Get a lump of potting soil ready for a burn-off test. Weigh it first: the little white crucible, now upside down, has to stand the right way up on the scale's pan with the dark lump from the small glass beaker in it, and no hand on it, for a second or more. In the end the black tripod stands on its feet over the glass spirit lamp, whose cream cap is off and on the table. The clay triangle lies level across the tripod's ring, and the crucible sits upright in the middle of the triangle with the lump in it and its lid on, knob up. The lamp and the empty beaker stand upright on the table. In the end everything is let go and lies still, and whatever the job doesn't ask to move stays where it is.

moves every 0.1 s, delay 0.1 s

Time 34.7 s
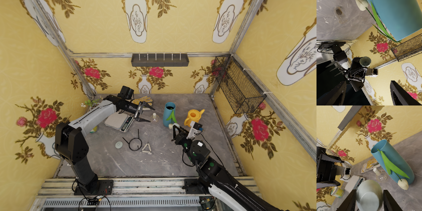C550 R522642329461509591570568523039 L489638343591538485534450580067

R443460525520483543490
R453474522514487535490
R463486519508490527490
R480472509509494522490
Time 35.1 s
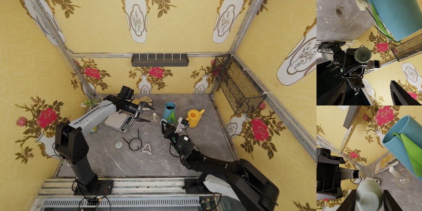C550 R505650339451501587552581528039 L489638343591538485534451580067

R494457500512497519490
R500458496511498515490
R502471496508499510490
R502478497506499507490
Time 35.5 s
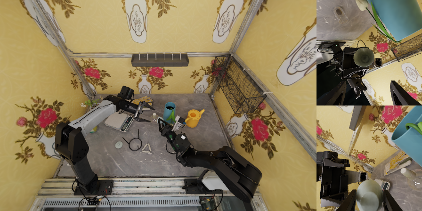C550 R501646341449491585541585533039 L489638343591538485534451580067

R502480497505500506490
R502483497504500505490
R501487498503500504490
R501493499
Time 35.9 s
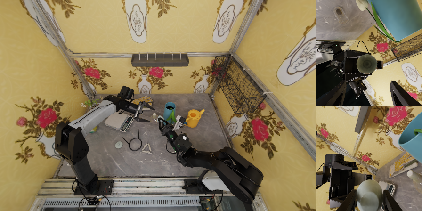C550 R502642340449486585537586537039 L489638343591538485534451580067

hold
hold
R500502500
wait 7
R500502500
R500502500
hold
hold
hold
hold
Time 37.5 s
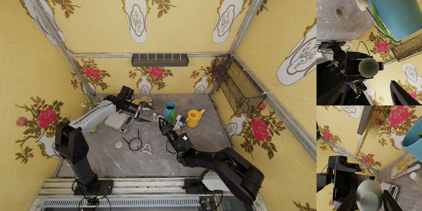C550 R502641340449484584535586537039 L489638343591538484534451580067

hold
L510503502502500500500
L520505504505499499500
L529509502504499499500
L532513499
L524516498498498501500
